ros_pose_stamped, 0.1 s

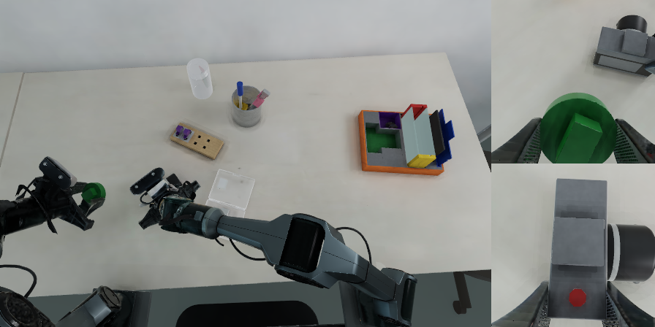R 259 191 51, 41 30 -86, 60 -80 0, 36. L 251 347 145, 46 -39 -80, -67 -74 -3, 53. Camera 10 -5 860, 39 -1 -92, -5 -100 -1
right_pose: {position: {x: 0.2595, y: 0.1908, z: 0.0511}, orientation: {x: -0.915, y: -0.306, z: -0.249, w: 0.082}}
right_gripper: {position: 0.0362}
left_pose: {position: {x: 0.2510, y: 0.3474, z: 0.1446}, orientation: {x: 0.883, y: -0.346, z: 0.301, w: 0.102}}
left_gripper: {position: 0.0534}

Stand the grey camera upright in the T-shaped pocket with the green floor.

right_pose: {position: {x: 0.2607, y: 0.1891, z: 0.0512}, orientation: {x: -0.917, y: -0.303, z: -0.247, w: 0.078}}
right_gripper: {position: 0.0000}
left_pose: {position: {x: 0.2507, y: 0.3476, z: 0.1446}, orientation: {x: 0.883, y: -0.346, z: 0.301, w: 0.102}}
left_gripper: {position: 0.0133}
